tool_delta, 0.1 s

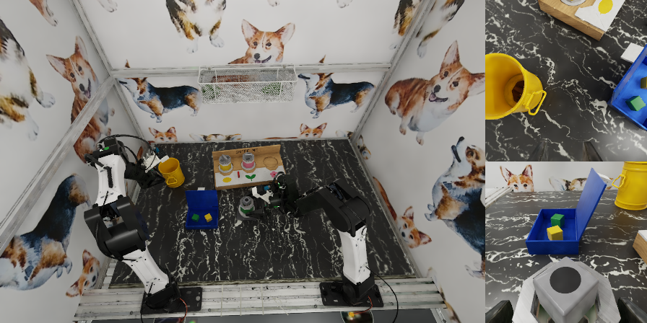R 9 816 442, -97 21 -7, -7 0 100, 80. L -330 690 497, 44 82 37, 63 1 -78, 29. Camera 878, -1 77 64, 100 1 0

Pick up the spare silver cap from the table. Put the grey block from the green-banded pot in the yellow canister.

R504496462501498503499 L526521522507503492513
